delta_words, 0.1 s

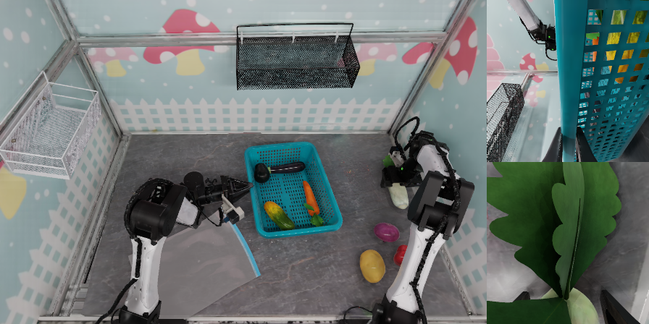R 542 871 592, -1 99 17, 100 1 0, 70. L 16 785 526, 97 0 23, 0 100 -1, 12. Camera 887, 0 78 63, 100 0 0

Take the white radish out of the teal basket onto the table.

R right 1 up 62 tipaway 1 open 1 L right 0 close 10
